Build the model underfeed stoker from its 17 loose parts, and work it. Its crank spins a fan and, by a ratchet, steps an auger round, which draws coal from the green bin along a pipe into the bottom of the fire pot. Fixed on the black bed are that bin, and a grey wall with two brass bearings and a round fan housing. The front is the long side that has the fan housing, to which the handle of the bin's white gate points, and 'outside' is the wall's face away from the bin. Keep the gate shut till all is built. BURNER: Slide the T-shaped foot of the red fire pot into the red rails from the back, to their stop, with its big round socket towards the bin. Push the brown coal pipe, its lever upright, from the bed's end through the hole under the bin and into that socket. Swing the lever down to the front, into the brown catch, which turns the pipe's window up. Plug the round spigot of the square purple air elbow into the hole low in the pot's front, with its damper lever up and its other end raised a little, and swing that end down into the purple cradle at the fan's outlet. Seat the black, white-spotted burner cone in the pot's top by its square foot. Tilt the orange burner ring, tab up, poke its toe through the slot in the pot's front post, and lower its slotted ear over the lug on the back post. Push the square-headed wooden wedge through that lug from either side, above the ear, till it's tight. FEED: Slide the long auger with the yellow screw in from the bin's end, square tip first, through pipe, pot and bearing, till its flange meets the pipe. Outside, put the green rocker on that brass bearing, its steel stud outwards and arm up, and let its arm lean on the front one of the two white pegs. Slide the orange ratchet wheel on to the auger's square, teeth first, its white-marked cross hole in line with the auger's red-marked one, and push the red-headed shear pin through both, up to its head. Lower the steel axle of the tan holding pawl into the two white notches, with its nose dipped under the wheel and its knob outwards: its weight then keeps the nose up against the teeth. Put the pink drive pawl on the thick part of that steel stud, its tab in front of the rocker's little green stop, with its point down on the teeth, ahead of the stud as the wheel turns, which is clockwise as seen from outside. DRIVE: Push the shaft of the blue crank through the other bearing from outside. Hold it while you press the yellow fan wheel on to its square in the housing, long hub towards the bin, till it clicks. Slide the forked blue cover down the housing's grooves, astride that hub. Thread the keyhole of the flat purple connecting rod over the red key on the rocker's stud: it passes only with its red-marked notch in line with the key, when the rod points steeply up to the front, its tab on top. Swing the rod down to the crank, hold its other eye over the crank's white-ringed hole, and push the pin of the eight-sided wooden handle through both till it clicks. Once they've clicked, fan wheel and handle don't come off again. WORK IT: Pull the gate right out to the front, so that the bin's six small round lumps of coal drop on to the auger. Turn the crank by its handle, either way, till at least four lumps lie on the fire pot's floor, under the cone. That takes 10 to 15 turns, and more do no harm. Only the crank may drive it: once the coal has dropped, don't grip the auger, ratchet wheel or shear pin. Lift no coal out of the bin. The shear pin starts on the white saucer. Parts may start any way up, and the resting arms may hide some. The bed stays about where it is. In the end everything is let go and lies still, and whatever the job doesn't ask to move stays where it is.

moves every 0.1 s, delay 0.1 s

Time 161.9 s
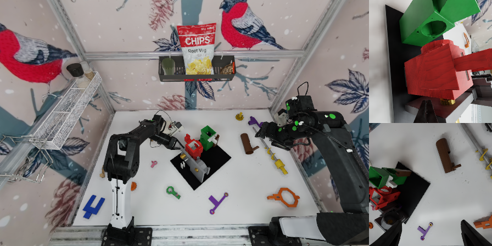C550 R584638344485592536590528466076 L496679358583554486533432435000

R508511508491516507500 L452476496502481520500
R508510508491516507500 L451478497502480520500
R508511508491516507500 L450478497502479520500
R508513507490516507500 L449479497502478520500
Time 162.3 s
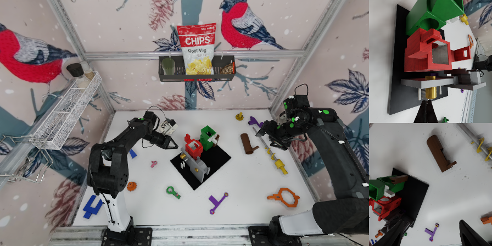C550 R586643347485594530582529450072 L489668352577563495548437439000

R509514506490516507500 L450480497502478519500
R509513506490516506492 L450477499503477518500
R508513506491515506492 L451475501504477517500
R508512506491515506495 L451473502505476517500
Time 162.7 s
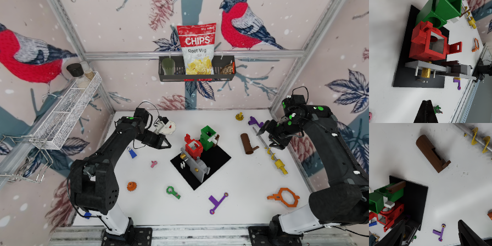C550 R589647349484596524571528436067 L482658347570571505562443447000

R506509504492512505500 L457481506504480515500
R507510505492513505495 L456480505505479515500
R507512505491514505495 L453476504505477515500
R508514505490515506500 L451473501506476516500
